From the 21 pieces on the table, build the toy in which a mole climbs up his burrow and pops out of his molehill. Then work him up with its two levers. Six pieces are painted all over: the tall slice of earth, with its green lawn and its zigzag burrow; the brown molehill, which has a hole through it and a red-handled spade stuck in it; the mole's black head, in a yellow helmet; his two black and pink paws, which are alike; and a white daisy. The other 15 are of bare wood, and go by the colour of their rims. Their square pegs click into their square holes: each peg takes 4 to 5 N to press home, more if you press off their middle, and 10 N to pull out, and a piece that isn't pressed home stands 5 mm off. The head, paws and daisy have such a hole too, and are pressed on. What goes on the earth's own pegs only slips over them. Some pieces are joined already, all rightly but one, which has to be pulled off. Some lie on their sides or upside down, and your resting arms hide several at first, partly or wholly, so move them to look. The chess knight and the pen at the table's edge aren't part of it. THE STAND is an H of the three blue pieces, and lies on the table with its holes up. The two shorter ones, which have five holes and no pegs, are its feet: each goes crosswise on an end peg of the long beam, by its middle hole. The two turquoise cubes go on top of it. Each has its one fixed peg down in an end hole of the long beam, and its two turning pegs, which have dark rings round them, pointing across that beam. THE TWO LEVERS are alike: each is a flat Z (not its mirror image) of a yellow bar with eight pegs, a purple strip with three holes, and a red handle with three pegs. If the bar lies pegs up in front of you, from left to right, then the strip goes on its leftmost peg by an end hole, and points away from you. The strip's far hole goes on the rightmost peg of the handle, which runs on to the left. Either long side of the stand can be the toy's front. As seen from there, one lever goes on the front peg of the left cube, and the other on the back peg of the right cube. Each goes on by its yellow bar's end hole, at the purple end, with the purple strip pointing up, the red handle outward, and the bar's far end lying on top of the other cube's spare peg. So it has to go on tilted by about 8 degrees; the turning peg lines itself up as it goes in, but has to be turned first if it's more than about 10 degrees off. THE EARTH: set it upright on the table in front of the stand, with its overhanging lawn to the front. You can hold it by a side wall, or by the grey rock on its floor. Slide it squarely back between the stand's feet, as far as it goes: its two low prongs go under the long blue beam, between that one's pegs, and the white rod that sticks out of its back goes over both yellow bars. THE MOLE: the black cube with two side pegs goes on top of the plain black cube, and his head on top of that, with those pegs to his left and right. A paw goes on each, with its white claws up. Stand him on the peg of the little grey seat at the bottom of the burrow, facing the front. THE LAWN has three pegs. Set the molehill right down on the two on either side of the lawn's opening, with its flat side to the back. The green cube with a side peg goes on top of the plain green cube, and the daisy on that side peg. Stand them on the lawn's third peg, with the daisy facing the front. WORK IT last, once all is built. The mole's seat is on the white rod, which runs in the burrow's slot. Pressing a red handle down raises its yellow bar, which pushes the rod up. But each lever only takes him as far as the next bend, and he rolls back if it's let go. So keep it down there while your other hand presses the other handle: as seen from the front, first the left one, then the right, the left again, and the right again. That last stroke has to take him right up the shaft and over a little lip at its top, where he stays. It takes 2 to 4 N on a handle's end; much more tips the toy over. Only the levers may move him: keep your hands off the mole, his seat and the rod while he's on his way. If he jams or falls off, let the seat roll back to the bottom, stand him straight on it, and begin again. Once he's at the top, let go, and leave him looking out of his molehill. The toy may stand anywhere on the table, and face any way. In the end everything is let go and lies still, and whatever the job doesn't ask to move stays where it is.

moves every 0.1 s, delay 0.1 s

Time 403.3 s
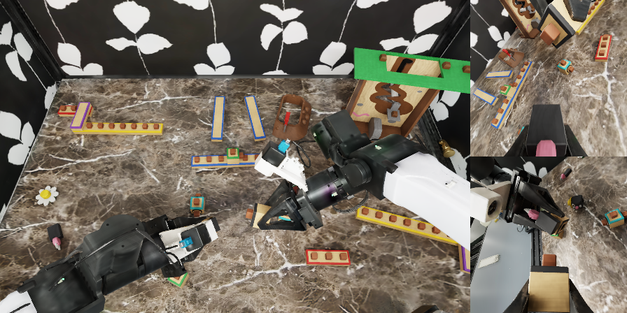C558 R509633294417550475512560579031 L485642294574544551535540415031

R495496500 L515455493529531485490
R495496500 L517457492529532485490
R495496500 L517459491529532486490
R495496501 L518460489530531486490
